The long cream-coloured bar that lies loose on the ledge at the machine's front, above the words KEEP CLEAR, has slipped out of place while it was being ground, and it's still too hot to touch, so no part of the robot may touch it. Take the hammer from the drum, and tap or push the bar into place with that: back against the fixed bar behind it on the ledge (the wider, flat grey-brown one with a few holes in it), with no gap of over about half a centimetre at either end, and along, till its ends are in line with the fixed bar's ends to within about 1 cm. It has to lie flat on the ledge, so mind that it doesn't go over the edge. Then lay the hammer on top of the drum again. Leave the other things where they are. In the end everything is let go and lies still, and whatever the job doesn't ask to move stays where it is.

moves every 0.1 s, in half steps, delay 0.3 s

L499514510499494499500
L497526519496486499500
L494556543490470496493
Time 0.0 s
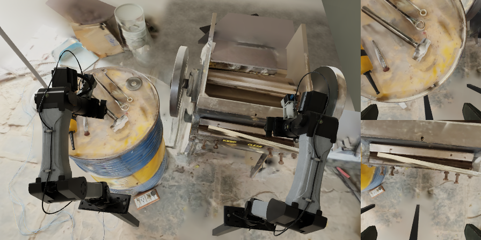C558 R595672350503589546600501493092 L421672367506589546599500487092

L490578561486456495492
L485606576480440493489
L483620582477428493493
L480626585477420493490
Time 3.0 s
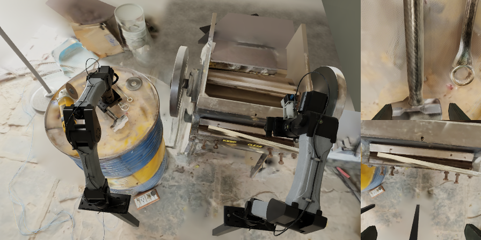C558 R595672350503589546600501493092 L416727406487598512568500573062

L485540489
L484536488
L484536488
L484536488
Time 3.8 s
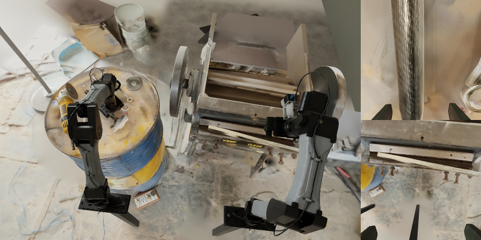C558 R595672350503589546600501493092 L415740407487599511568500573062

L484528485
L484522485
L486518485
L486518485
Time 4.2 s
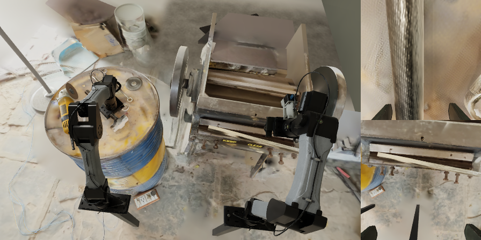C558 R595672350503589546600501493092 L415743407487599511568501573062

L486518485
L486518485
L488512489
L493506496
L497502497
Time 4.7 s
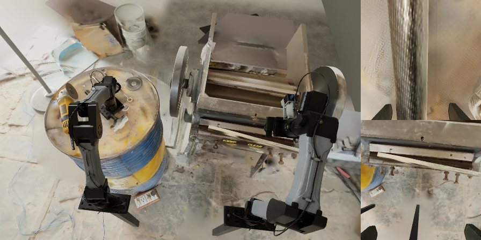C558 R595672350503589546600501493092 L414744406487599510568501574062

hold
hold
hold
hold
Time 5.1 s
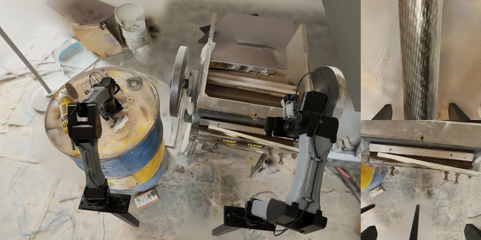C558 R595672350503589546600501493092 L413745405487599509567502574062

L500498500501500499460
L500498500501500499460
L501498501499500499460
L501498501500500500473
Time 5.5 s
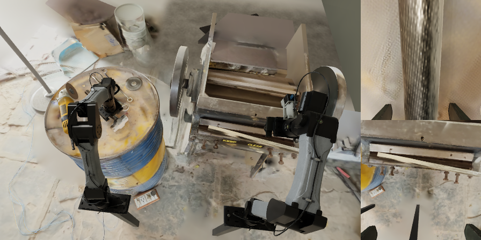C558 R595672350503589546600501493092 L413745405487599509568502574062

L501498501500500500474
L501498501500500500474
L501462501
L501428501
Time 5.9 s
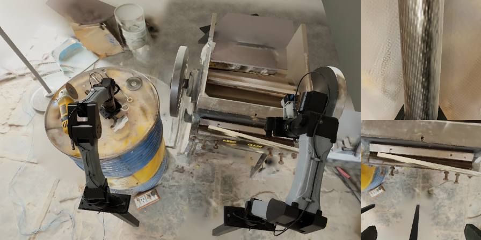C558 R595672350503589546600501493092 L413746405487599509568502574027

L502394507
L498362526514500499490
L497368551527500500490
L495386560534500504490
L493408550531500504490
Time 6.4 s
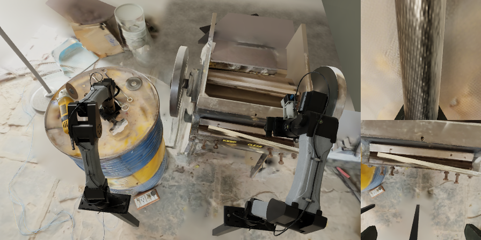C558 R595672350503589546600501493092 L413745399488599497568510573027

L494416540527498506490
L494416540527498506490
L492416541527498506490
L493420537526498504490
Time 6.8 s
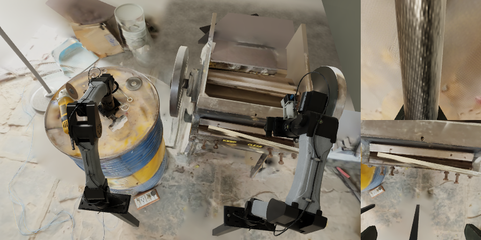C558 R595672350503589546600501493092 L414739400490599497568509573027

L493430526522498506490
L495444514517500505490
L495452509513500504490
L496464507510500504490
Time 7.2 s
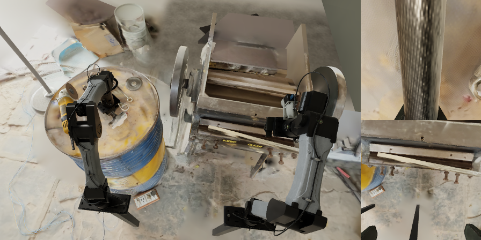C558 R595672350503589546600501493092 L414736404490599501568506573027

L499482504
hold
L501506501
L501506501
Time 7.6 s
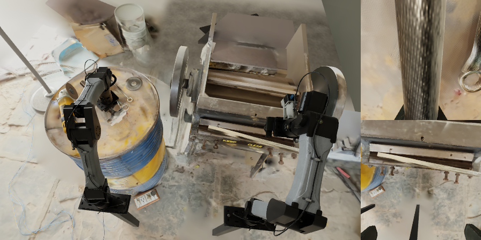C558 R595672350503589546600501493092 L413729405488599507568503573027

L501506501
L501506501
L503506500
L501506501
L503506500
L500506500
L500506500
L501504499500504497490
L501500499501508499490
L506494497506520497490
L510488492508530494490
R496500504503502503500 L516476485512546492490
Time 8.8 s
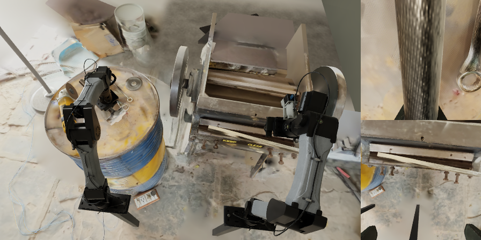C558 R595672350503589546600501493092 L413728406487599509568502573027

R492502506506502505500 L520464481519558491490
R484504512512506511500 L526452483528574490490
R474502514516508515500 L532446483534586493490
R460500515522508523500 L546446479537596495490
